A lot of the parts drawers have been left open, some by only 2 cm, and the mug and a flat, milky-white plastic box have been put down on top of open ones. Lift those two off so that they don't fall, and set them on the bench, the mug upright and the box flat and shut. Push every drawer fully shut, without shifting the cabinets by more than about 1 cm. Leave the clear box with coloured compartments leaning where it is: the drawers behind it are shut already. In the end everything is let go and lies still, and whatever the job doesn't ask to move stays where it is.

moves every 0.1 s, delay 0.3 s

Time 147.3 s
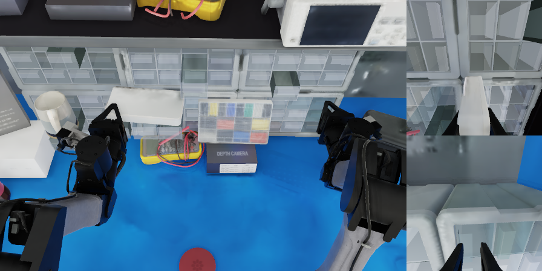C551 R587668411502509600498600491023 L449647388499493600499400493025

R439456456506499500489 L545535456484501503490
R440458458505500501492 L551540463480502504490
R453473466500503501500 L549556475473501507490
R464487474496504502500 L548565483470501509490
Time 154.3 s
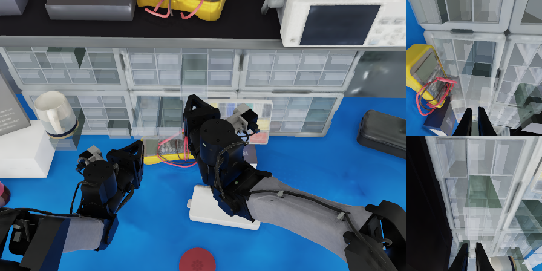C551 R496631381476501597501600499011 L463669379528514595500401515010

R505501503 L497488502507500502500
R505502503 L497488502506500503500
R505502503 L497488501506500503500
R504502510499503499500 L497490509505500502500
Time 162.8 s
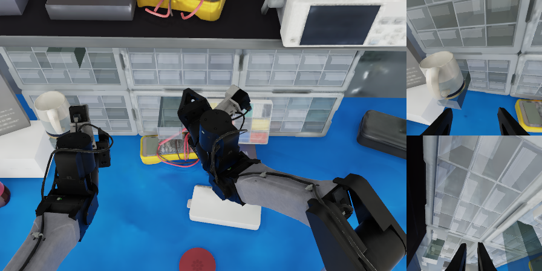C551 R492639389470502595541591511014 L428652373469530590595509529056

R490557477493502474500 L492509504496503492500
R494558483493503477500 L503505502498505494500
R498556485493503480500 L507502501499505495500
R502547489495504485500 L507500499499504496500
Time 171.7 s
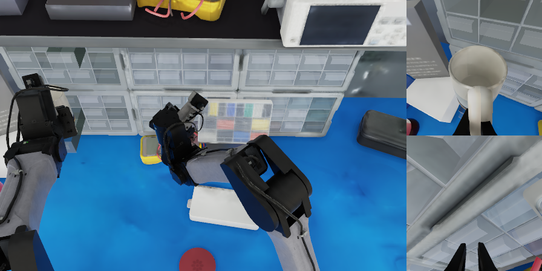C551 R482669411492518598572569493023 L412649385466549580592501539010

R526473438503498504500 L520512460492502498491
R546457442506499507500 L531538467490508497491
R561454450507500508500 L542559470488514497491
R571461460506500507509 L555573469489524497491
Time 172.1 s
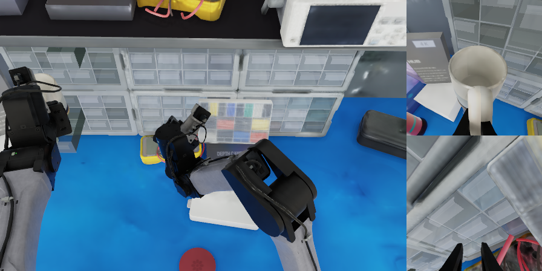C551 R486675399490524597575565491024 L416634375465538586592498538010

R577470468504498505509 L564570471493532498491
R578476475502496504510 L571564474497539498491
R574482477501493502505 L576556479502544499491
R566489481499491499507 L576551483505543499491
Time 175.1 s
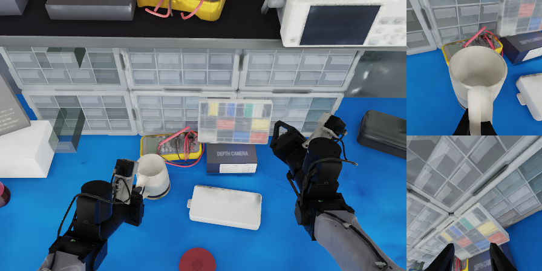C551 R550654380487519597569572495044 L465683356533548582594495466010

L500506497
L500505497
L500504498
L500503498
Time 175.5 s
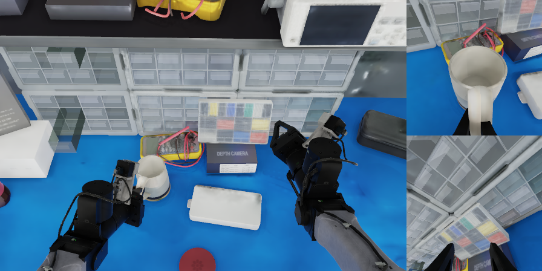C551 R550654380487519597569572495044 L465685356532549581594495466010

L501502499
hold
hold
hold
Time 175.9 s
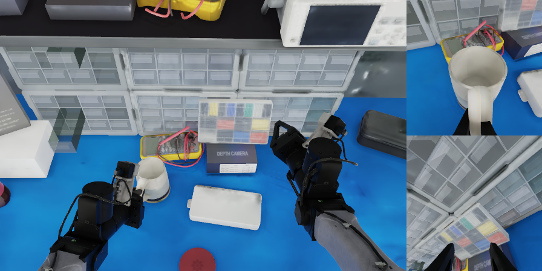C551 R550654380487519597569572495044 L465686355532550580594494466010

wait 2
L500501500500500500507
L500503500
L500503500500500500517
L499503500500500500516
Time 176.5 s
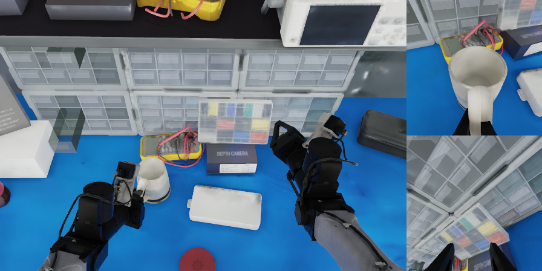C551 R550654380487519597569572495044 L465686355533550580594495465010

L499507497497500500510
L498514494494500501500
L498516493493500501500
L497516493493500501500
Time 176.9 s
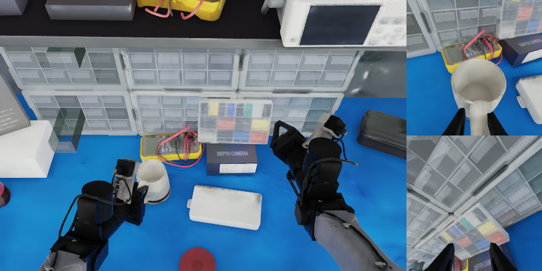C551 R550654380487519597569572495044 L465682357533544583594495465025

L497516493493500501520
L497516493493500501520
L498515493494500501510
L498513493494500501500
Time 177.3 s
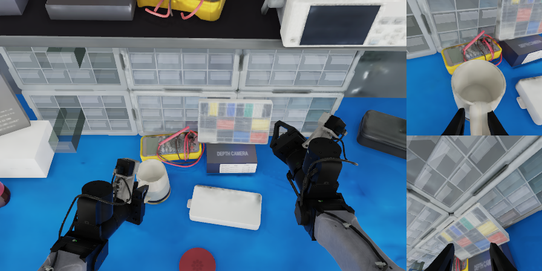C551 R550654380487519597569572495044 L465682357533545583594495465036

L498510494495500501500
L499506497
L498496493
L497488489
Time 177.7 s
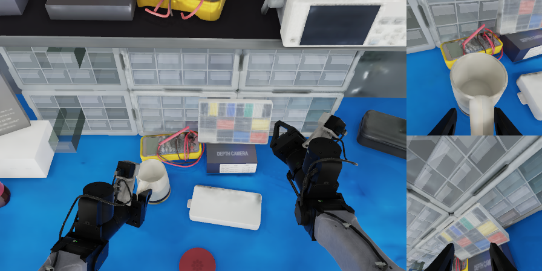C551 R550654380487519597569572495044 L465686355533549581594495465045

L495471485
L494458484
L489457490501501504500
L485463495500502508500
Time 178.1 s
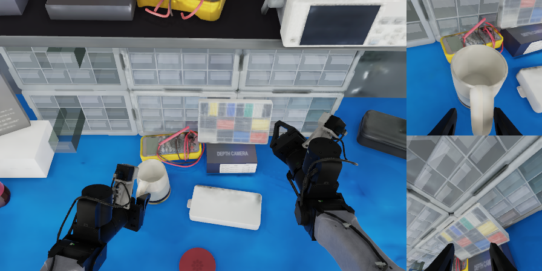C551 R550654380487519597569572495044 L464684352532549581594494466045

L470473500502503522500
L459475505504505534500
L452477512508507545493
L451480517510509552493
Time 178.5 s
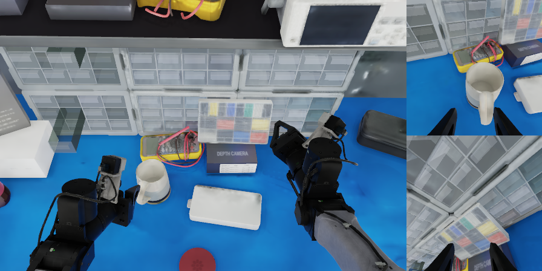C551 R550654380487519597569572495044 L457671351526548583595501470045

L453487521511510556488
L451487527514510559491
L448486534518509561487
L445490537520507562491
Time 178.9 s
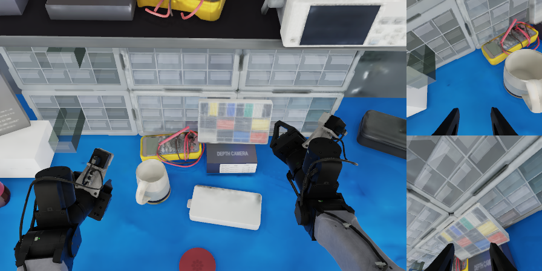C551 R550654380487519597569572495044 L441670354507554584586540467035

L445493540520506561486
L445488543522506559490
L451479543524505551492
L458471541525505543500
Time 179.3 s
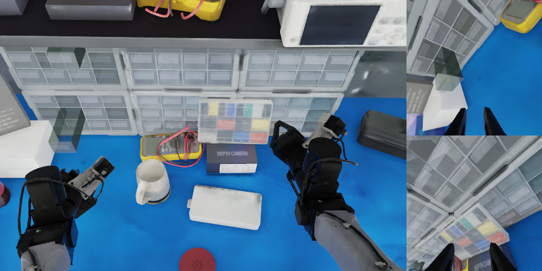C551 R550654380487519597569572495044 L425678361488549587552577463018

L469460534525504533500
L480457528522504523500
L491456526519505516500
L496463527515505511500
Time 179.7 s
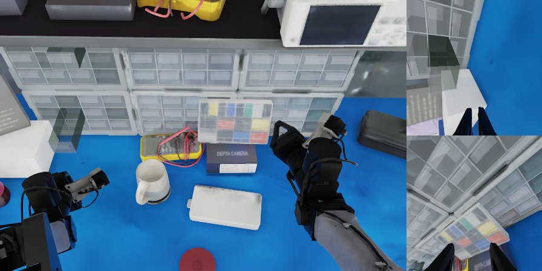C551 R550654380487519597569572495044 L411688369476540589521591465009

L497469527512505508500
L499473525510504507500
L501476519509504506500
L502478515508503505500
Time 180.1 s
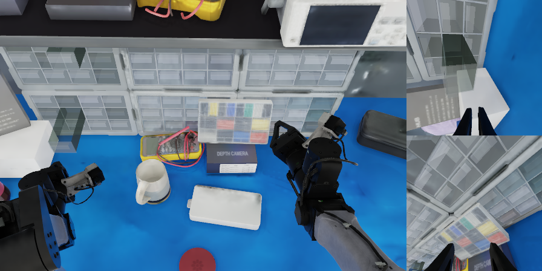C551 R550654380487519597569572495044 L409684374475529592512595473009

L501479512507503505500
L502480512507503505500
L502480512507503505500
L502480512507503504500
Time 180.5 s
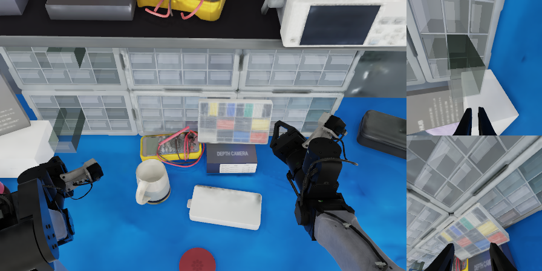C551 R550654380487519597569572495044 L408683376475528593510596474009

L502483519506503504500
L503490524504504502500
L503497533502505501500
L502501539501505501500
L502502543502505501500
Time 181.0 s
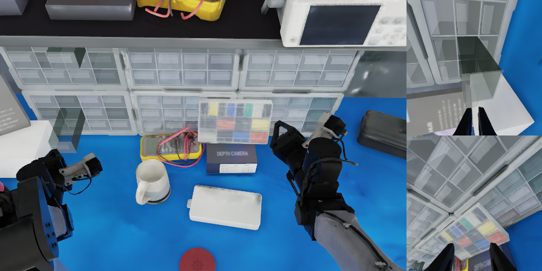C551 R550654380487519597569572495044 L408678381477522595506598479009

L503503544502504501500
L503504542502504501500
L503504542501504500500
L503505536501503500500
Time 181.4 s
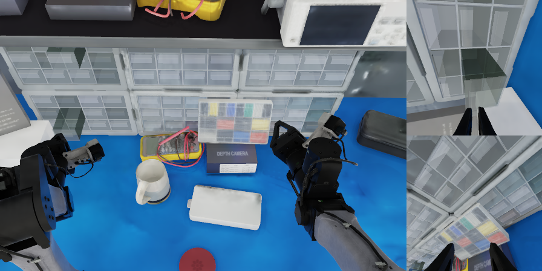C551 R550654380487519597569572495044 L408678395482520596504598481009

L503506530
L503507521500502500500
L502507515
L502507508
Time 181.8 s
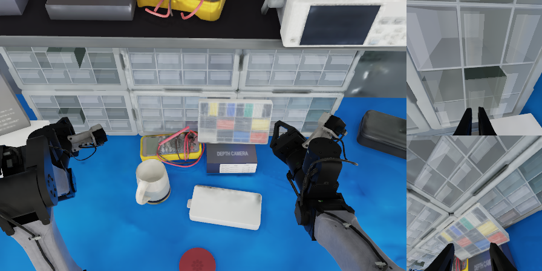C551 R550654380487519597569572495044 L408678408485516598502599484009

L502507504
L502507502
L502507502
L502507502
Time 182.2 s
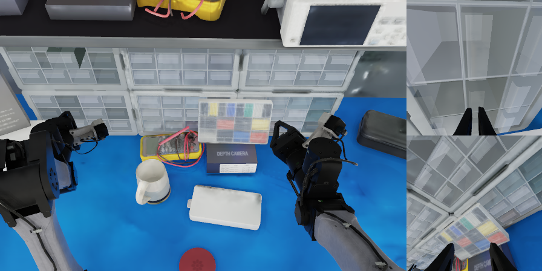C551 R550654380487519597569572495044 L408678411486515598502599485009

L502507502
L502507502
L502507502
L502504498498500499515
L502502493498500499515
L505491483500500500509
L508480473
L515458461507501501500
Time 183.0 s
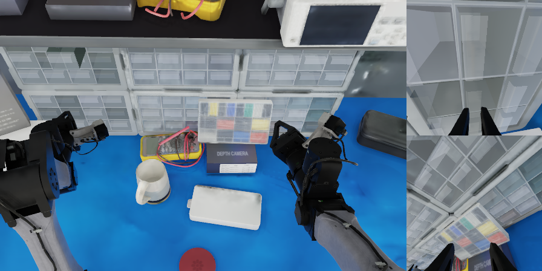C551 R550654380487519597569572495044 L408680411486517598503598483023

L519437456512501502500
L523425458516502502492
L526422462518502501492
L526424469517502500491
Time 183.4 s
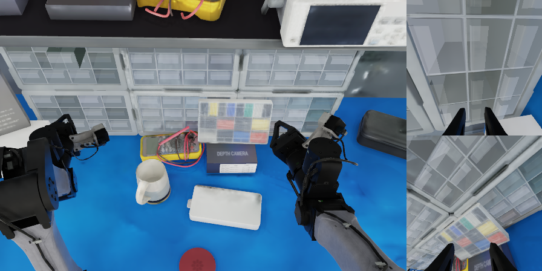C551 R550654380487519597569572495044 L411671402486513598501599487024

L523429473515501499495
L517438479511500497495
L512445484506499496500
L504453491501497495500
